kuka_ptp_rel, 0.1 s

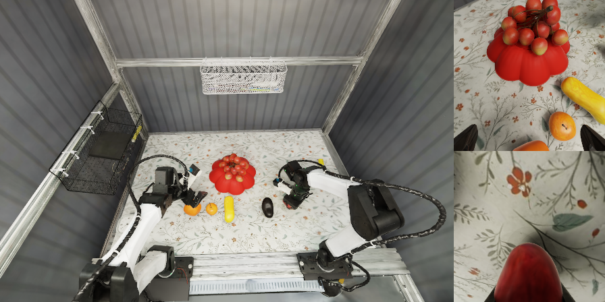R joints 16 91 50 -48 0 -25, 237 -233 29, 0 0 -100, 67 -75 0, 44. L joints -7 58 36 -25 29 27, 272 192 150, 54 -55 -64, -71 -70 0, 95. Camera -131 68 860, 65 -1 -76, -3 -100 -1

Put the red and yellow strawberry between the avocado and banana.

R: PTP_REL {A1 0.03, A2 -1.36, A3 2.92, A4 -4.18, A5 0.00, A6 0.04}
R: GRIP(38.3)
L: GRIP(95.9)
